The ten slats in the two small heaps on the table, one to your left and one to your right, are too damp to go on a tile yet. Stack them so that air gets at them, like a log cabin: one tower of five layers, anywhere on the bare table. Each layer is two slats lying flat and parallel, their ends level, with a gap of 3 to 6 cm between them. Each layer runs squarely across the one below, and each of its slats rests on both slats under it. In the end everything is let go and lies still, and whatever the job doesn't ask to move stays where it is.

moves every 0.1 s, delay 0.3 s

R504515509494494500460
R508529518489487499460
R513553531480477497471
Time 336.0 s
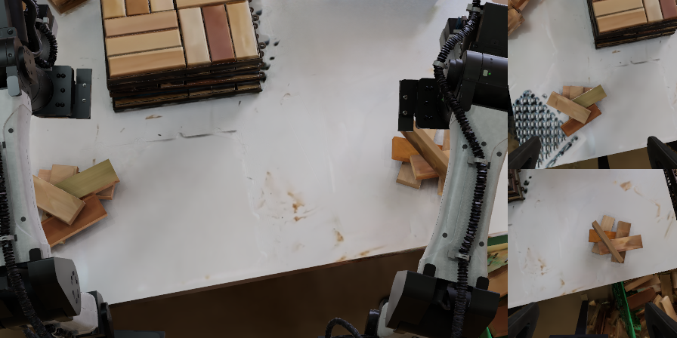C559 R572698396502588547600500496094 L433699401501588548600500499094

R517567540475470496491
R519572544473465493495
R521570545475462490500
R520554538481466488500
R516541529485470488500
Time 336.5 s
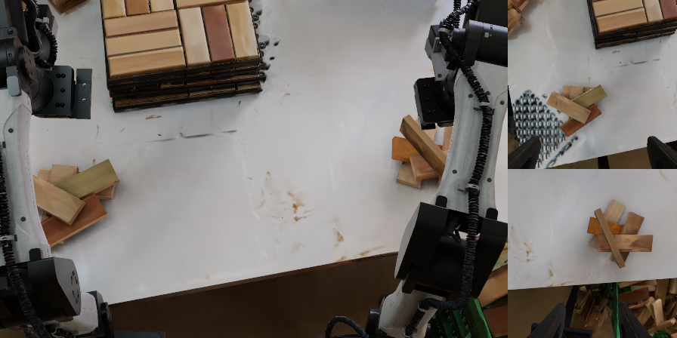C559 R576720408495598520598501520047 L433699401501588548600500499094

R509519515492479491500
R505505505496487494500
R503497499498493497500
R502496498498496498500
R501496498498497499500
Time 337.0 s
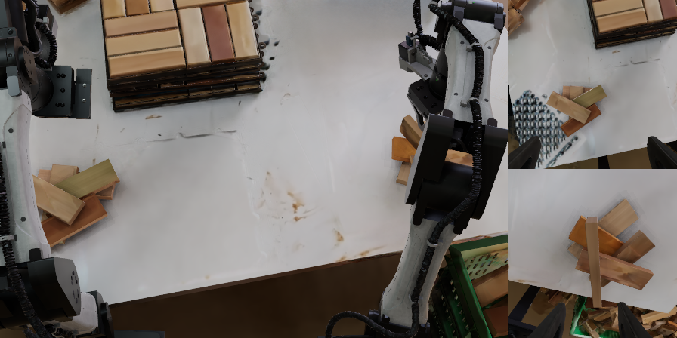C559 R582737420503600501587497549047 L433699401501588548600500499094

R500498498498498499500
R499500496497498500500
R498502495497499501500
R498502495497499501500
R498502496497500501500
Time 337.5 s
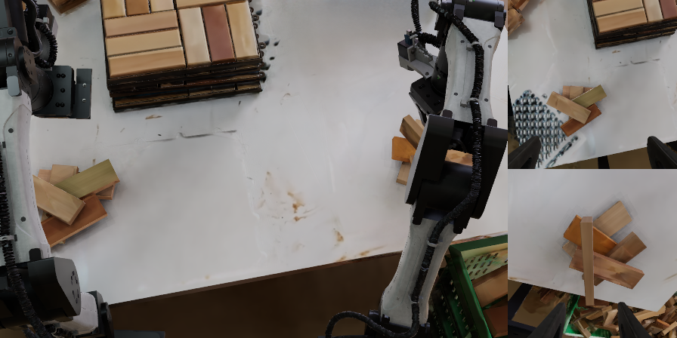C559 R583736421505600503585494552047 L433699401501588548600500499094

R498502497
R498501498
R499500498
hold
hold
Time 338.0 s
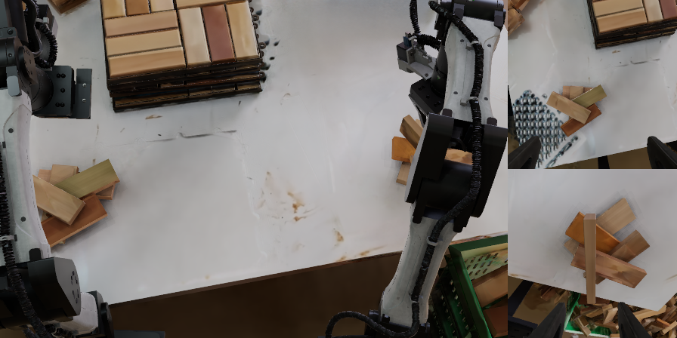C559 R583737420504600500585496553047 L433699401501588548600500499094

hold
R500510499
R501520498502500501500
R502533497
R504537500506500500500
R505530507510500499500
R506524512512500499500
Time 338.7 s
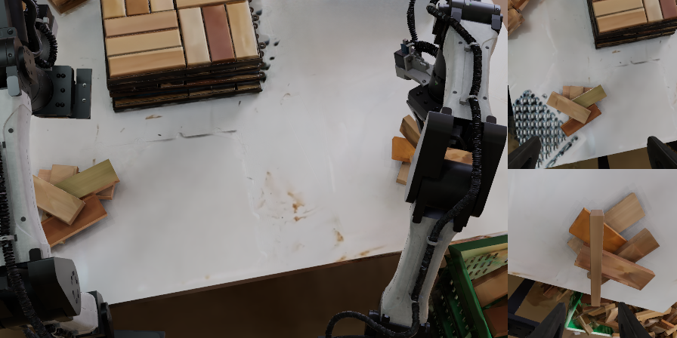C559 R582744416503600494585501553047 L433699401501588548600500499094

R507512516513500499500
R506514514510500499500
R506514512508500500500
R505513511507500500500
R505513510506500501500
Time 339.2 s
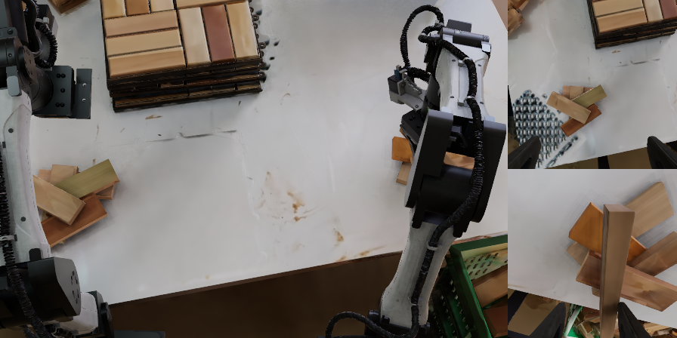C559 R582752415503600497585499553046 L433699401501588548600500499094

R504513509505500501500
R504513508504500501500
R503513507504500501500
R503512506503500501500
R502512506503500501500
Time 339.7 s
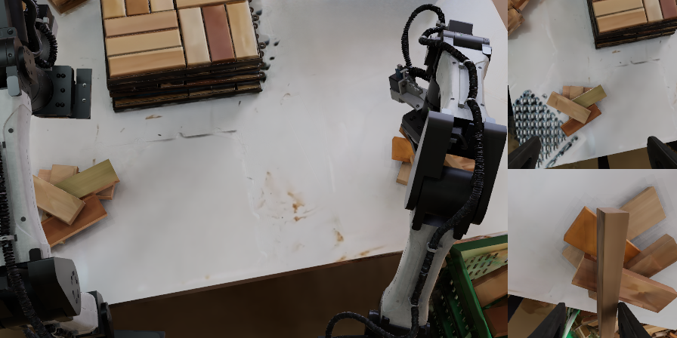C559 R582752416504600500585497553046 L433699401501588548600500499094

R502512505503500502500
R502512505503500502500
R501512504503500502500
R500508504
R501502505
